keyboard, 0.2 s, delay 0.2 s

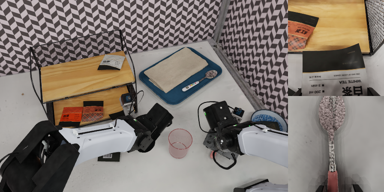R 247 728 417, 18 87 45, 86 8 -50, 31. L -60 694 471, -32 62 71, 93 8 35, 68. Camera 745, 0 76 65, 100 0 0

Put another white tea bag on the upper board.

R> a1 r34 s3 i1 e3 L> a5 r37 s10 k2 e8 x3
